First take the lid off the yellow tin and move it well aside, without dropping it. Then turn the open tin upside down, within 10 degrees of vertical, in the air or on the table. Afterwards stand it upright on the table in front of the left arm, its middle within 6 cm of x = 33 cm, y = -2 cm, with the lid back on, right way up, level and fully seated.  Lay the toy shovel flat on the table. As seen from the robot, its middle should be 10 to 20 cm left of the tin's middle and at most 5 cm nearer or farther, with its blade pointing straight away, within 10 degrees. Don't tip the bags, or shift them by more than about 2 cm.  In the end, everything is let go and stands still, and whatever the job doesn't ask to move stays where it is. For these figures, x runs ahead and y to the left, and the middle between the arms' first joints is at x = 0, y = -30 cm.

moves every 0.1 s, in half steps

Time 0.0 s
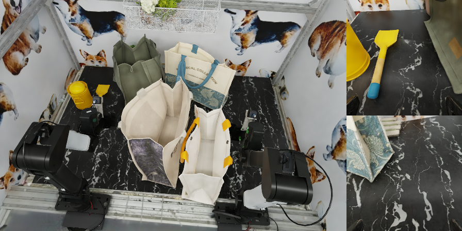C556 R581707379505546589599511488094 L423706395496542591600508501094

L489476502492496499500
L479452505485494495500
L466408513473490493500
L450380518465484490500
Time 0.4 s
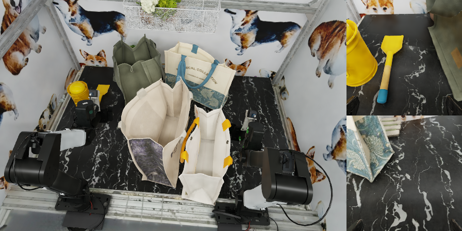C556 R581707379505546589599511488094 L420694398494545589600507504094

L441396513449482488500
L437434502436482485500
L438482498432484485500
L441514500432486485500
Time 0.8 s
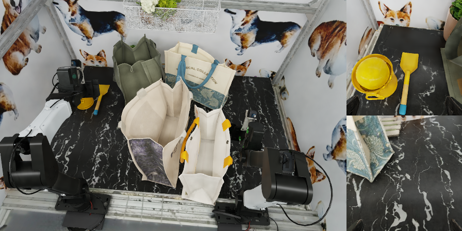C556 R581707379505546589599511488094 L409673406488559580599503513094

L447526501438488484500
L445524511444488485500
L444512521450488486500
L447510524456488487500
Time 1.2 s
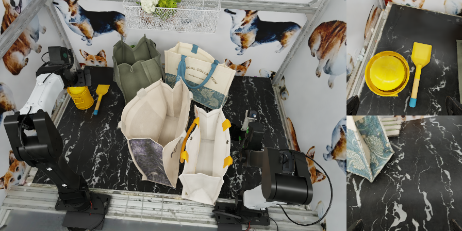C556 R581707379505546589599511488094 L399673413487577563598502519094

L456526519463492488500
L466538509469494489500
L473542506473496492500
L476534510481496493500
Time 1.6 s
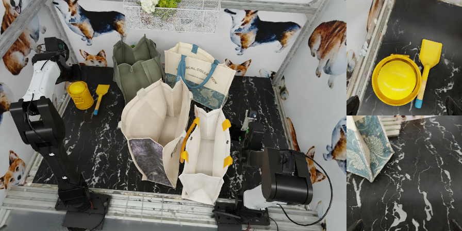C556 R581707379505546589599511488094 L393677418488585551598500522094

L483520507487496496500
L488518502492498497500
L492518501
L491520503
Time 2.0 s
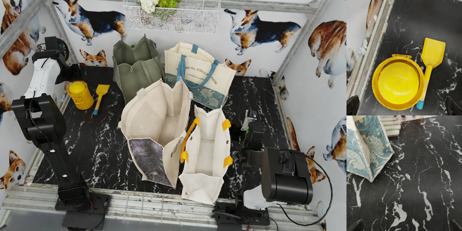C556 R581707379505546589599511488094 L392679419488587549597500523094

L491526505
L491532507
L489536506
L489534506
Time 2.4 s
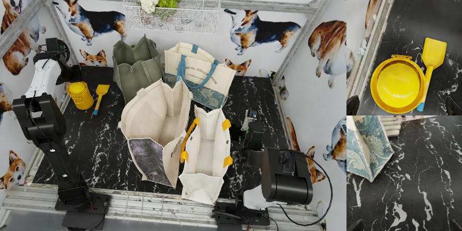C556 R581707379505546589599511488094 L392681419489587548597500523094

L489526504
L491518505
L491516503
L493516503
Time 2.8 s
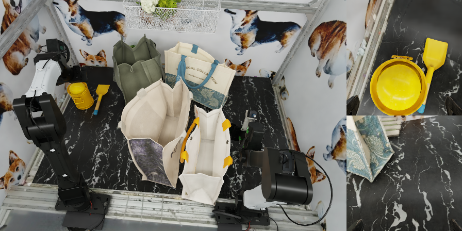C556 R581707379505546589599511488094 L392682420489587549597500523094

L493516503
L494516501
L494516501
L492516501
L494516501
L494516501
L494516501
L494516501
L492516501
L494514501
L494510499
L498504500
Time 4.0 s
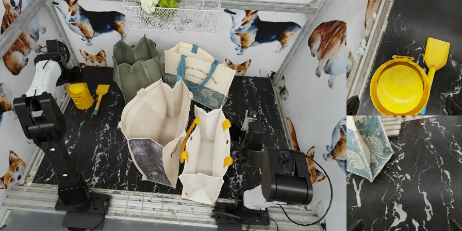C556 R581707379505546589599511488094 L391683420489587548597500523094

hold
hold
L498504500
L498504500
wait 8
L498514502500500500487
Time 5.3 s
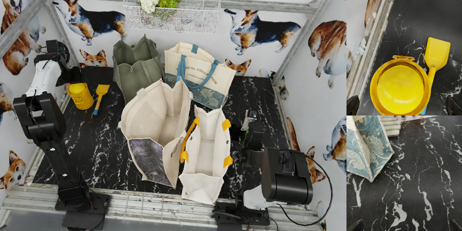C556 R581707379505546589599511488094 L391684420489587548597500523091

L493524503500500500487
L493524503498500500492
L495522505
L497516506
